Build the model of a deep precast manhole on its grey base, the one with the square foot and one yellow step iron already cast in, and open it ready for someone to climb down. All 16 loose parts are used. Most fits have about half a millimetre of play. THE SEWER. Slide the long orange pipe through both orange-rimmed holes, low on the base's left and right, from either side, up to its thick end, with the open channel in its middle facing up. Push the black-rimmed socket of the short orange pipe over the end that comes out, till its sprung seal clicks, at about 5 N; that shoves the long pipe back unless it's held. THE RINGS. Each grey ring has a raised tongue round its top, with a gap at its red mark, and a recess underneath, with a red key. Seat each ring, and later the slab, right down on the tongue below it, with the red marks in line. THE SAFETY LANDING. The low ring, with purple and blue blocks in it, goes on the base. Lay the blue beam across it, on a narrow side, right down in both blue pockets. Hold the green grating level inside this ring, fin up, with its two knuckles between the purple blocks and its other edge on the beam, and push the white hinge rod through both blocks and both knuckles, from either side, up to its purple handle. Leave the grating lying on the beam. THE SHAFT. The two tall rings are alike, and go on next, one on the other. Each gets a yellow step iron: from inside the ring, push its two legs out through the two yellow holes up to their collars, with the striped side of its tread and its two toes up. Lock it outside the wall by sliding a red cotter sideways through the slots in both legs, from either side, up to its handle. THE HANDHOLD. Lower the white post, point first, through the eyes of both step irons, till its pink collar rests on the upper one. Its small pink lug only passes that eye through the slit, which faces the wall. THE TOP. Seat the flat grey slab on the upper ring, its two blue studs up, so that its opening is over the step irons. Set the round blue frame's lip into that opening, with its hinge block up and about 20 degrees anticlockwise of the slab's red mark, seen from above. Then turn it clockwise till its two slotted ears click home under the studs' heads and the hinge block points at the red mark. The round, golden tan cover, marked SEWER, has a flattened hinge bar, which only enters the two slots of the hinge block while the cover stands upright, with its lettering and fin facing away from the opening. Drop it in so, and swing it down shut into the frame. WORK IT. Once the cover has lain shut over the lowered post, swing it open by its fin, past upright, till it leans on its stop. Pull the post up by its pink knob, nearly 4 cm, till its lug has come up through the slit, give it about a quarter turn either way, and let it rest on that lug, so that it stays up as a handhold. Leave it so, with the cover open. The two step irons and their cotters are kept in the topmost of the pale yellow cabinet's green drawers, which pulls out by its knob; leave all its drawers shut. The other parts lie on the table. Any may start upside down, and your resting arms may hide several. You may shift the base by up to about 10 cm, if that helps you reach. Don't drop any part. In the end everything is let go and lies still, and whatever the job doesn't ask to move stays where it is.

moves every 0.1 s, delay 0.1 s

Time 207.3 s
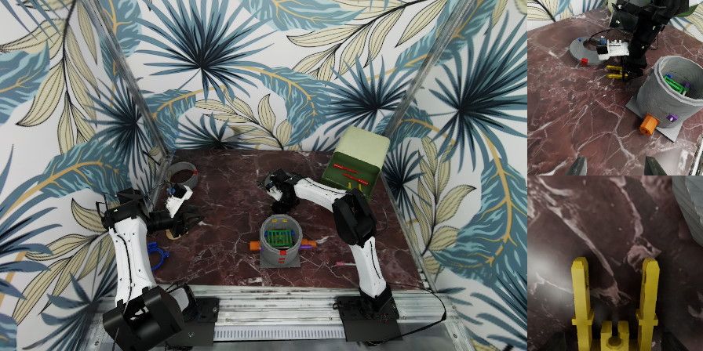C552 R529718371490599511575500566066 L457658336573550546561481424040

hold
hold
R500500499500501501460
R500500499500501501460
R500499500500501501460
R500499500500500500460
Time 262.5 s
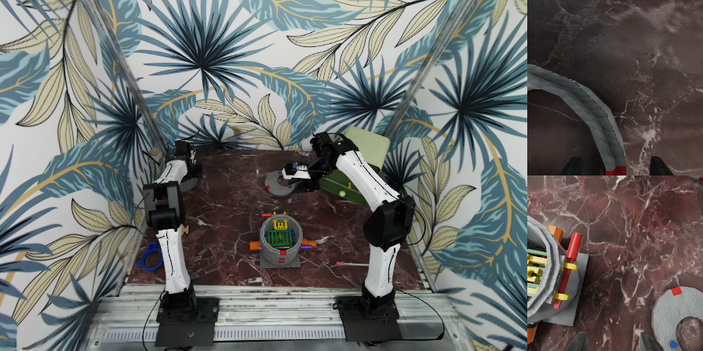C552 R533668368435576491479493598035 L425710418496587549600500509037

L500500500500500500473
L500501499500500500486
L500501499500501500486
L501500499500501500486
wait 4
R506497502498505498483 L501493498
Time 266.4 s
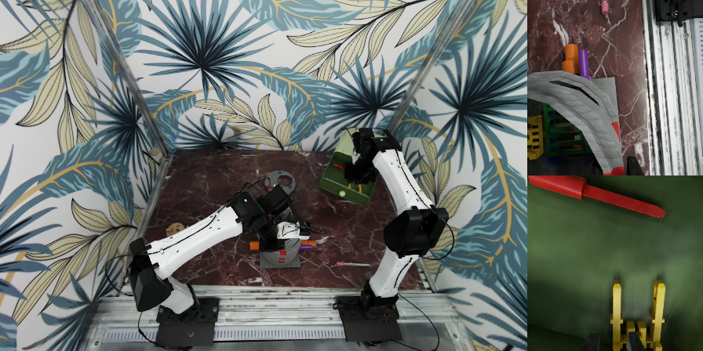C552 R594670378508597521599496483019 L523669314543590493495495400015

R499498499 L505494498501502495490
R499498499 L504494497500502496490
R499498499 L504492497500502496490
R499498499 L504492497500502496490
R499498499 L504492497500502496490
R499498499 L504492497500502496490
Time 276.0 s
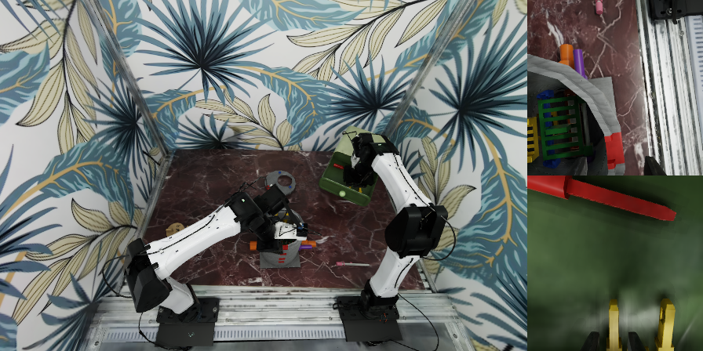C552 R595676379505598521598498483019 L522670314544589490492493401039

L498483501503501496500
L499485501503501496500
R500498500 L499485502503500496500
L500485502503500496500
L500485502503500496500
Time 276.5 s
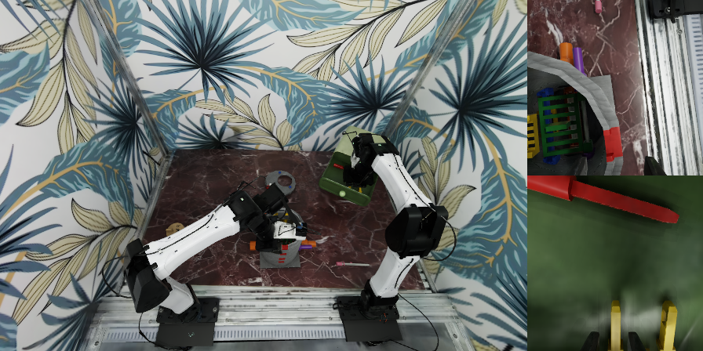C552 R595676379505597522599499483019 L521669314544589490491493401039

L500487502503500496500
L500492501502500498500
L500498500
hold
L501502500
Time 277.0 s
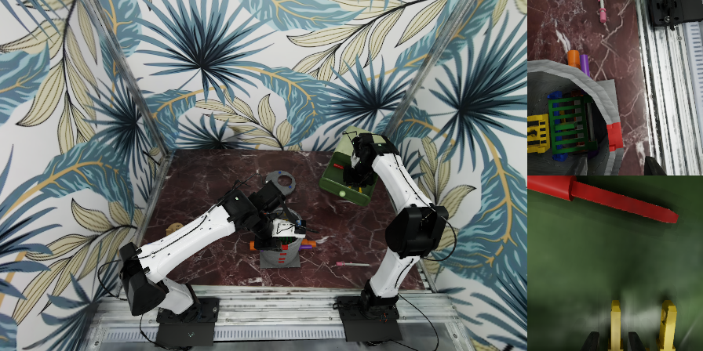C552 R595676379505597522599499483019 L521665314548588492491496400039

L501502500
L501502500
L501502500
hold
L500502501
L500502501
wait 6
R501503500
R501506501
R501507501
R501509503
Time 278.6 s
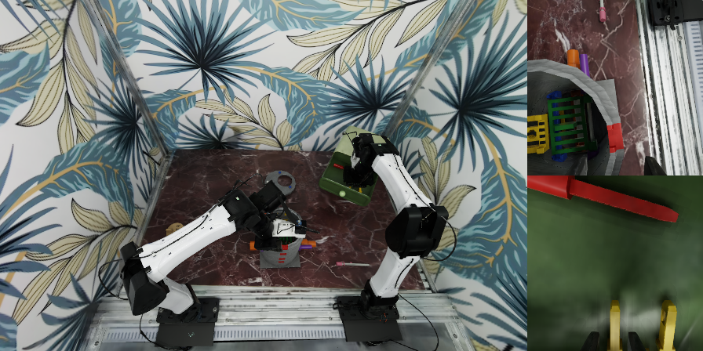C552 R595677379505598521599499483019 L521665314547588492491496400039

R500509504
R500508504
R500507503
R500505503
R500504503
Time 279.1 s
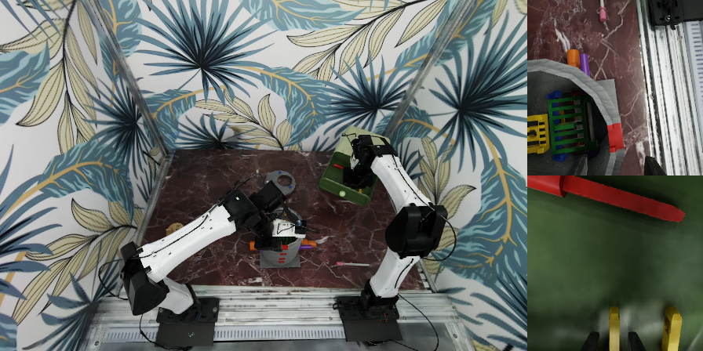C552 R595679379505598521599499483019 L521665314547588492491496400039

R500504502
R500504502
R500503502
R500502501
R500502501
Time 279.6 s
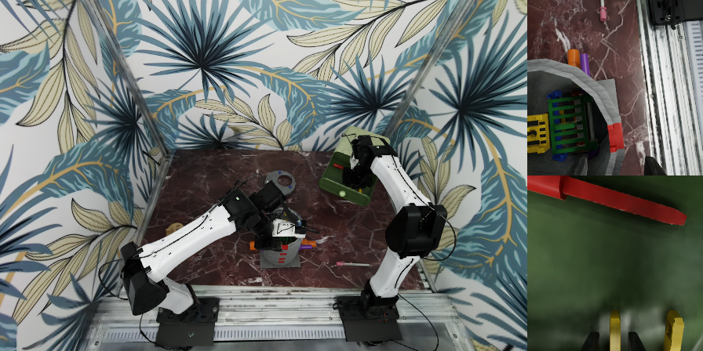C552 R595679380505597522599499483019 L521665315547588492491496400039

hold
hold
hold
R500501500499500501481
R500501500499500501481
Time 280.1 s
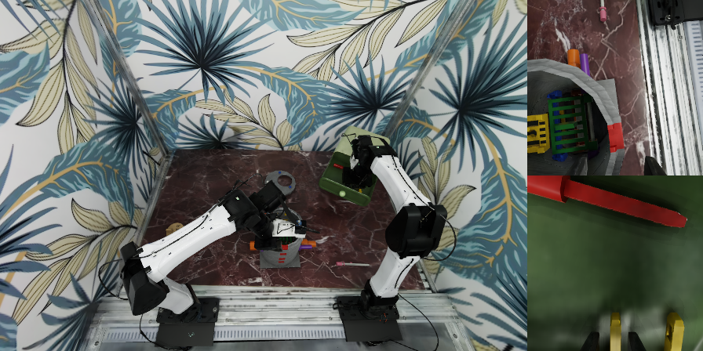C552 R595679380505597522599499483012 L521665315547588492491496400039

R500501500499500500494
R500501500499500500494
R500501500499500500494
hold
hold
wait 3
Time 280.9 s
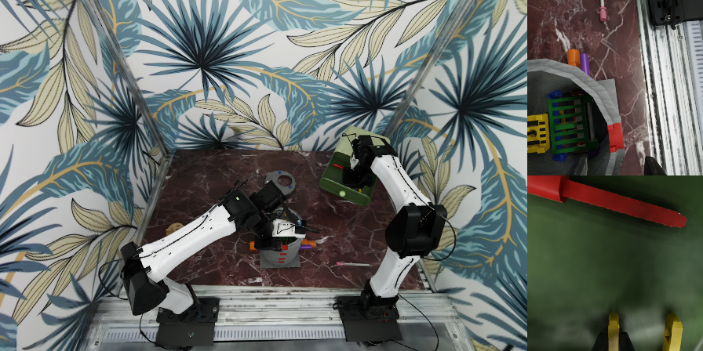C552 R595679380504597522599499483006 L521665315547588492491496400039

hold
hold
R500493501 L493492502501500495500
R499485501 L486485504501500491500
R495471506503498497494 L468474509503498483500
R490459508506495495494 L455465510505497476500
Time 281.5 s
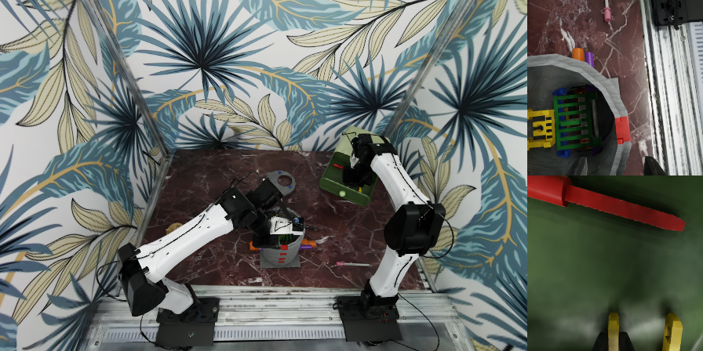C552 R595677381504598521599499483006 L518664317550587494493497400039

R477455518512491488494 L446471514504493476500
R461457525516486482494 L446480518503491478500
R446462529520484479494 L443497522497486482500
R443463531524484477494 L439508525492482484500
R441457530529487479494 L435510519491478482500
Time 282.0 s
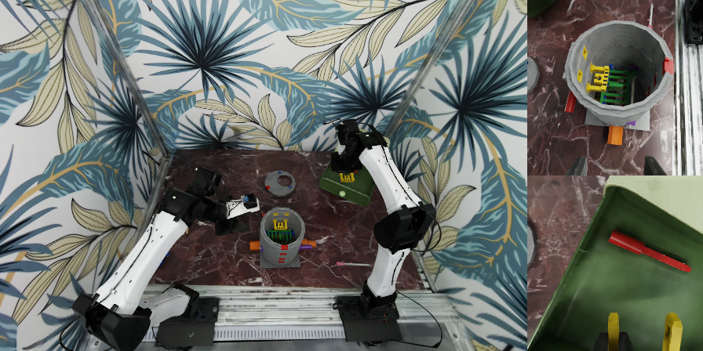C552 R580662389513591540599487499006 L492656329567573513519501402039

R438448530534489480494 L434506513493476479500
R436445525534493485494 L441501503496477478500
R436446519534495489494 L450496498500478478500
R449471514524500496494 L467493494503484480500
R462495510516503502494 L478492493504488483500
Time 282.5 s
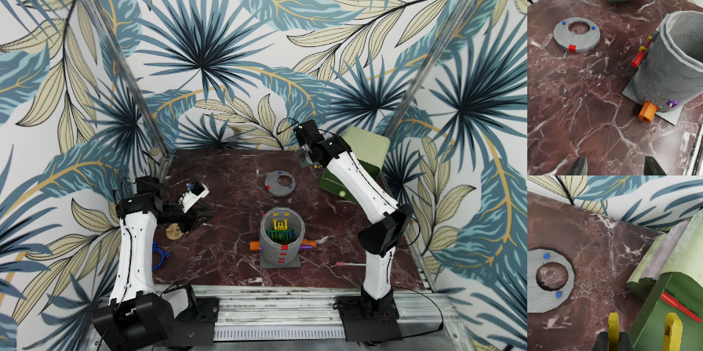C552 R551649395518570569593466511006 L461660337569561538557485419039

R479529509503508509494 L492492493504494487500
R488554506494512515494 L500493493504497490500
R495575499486515519494 L506495493502500492500
R497587493481517522494 L507496493502501494500
R502589486478521524494 L507496494501501495500
